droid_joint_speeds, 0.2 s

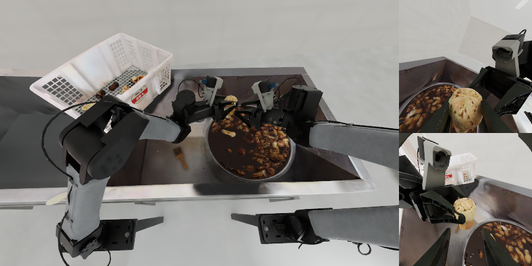R joints 1 93 39 21 -49 -13, 379 -168 135, 54 76 -36, 75 -63 -20, 55. L joints -38 134 73 63 33 -24, 404 -137 145, 32 -95 3, -87 -28 40, 39. Camera 59 -2 564, 47 -3 -88, -3 -100 1

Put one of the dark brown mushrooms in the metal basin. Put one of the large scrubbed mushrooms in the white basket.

[-0.29, 0.01, 0.32, -1.06, 0.34, -0.44, 0.40, 0.20, -0.55, -0.20, -0.93, 0.10, 0.26, 0.59]
